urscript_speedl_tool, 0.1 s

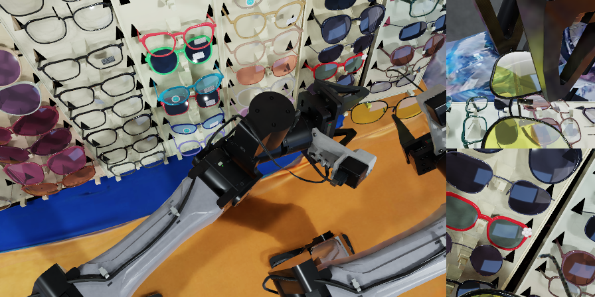R 313 456 236, -19 34 92, 82 -46 34, 61. L 209 452 227, 94 10 34, 5 91 -41, 80. Camera 801, 0 94 35, 100 0 0

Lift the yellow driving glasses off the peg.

speedl(in_tool([0.000, 0.000, 0.000, 0.00, 0.00, 0.00]), a=5) # right
rq_move(103) # right
speedl(in_tool([-0.001, 0.004, 0.044, 0.00, 0.00, 0.00]), a=5) # left
rq_move(33) # left
